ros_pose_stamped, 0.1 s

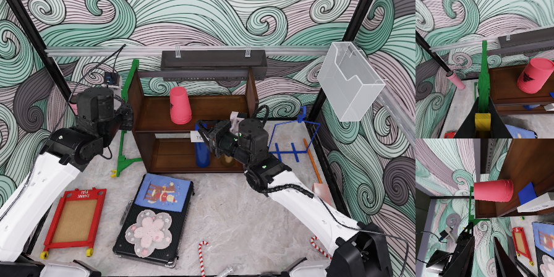R 359 -35 366, 68 73 -10, -6 -8 -100, 32. L 398 198 418, 93 6 -35, 0 -98 -18, 13. Camera -127 -54 880, 65 0 -76, -1 -100 -1
right_pose: {position: {x: 0.3590, y: -0.0352, z: 0.3660}, orientation: {x: -0.691, y: 0.268, z: -0.247, w: 0.624}}
right_gripper: {position: 0.0316}
left_pose: {position: {x: 0.3982, y: 0.1980, z: 0.4177}, orientation: {x: -0.820, y: 0.052, z: -0.565, w: 0.072}}
left_gripper: {position: 0.0134}

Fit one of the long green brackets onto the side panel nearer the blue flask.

right_pose: {position: {x: 0.3589, y: -0.0352, z: 0.3658}, orientation: {x: -0.692, y: 0.269, z: -0.247, w: 0.623}}
right_gripper: {position: 0.0322}
left_pose: {position: {x: 0.4015, y: 0.1994, z: 0.4156}, orientation: {x: -0.816, y: 0.061, z: -0.569, w: 0.079}}
left_gripper: {position: 0.0000}
